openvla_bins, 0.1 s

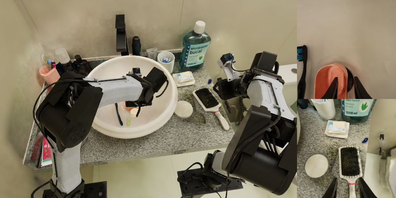R 272 -46 728, -23 -7 97, 94 -27 21, 36. L -60 -1 806, -26 5 96, 96 -5 26, 28. Camera 720, 0 -57 -82

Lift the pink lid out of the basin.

128 128 128 128 128 128 108 128 128 128 128 128 128 66
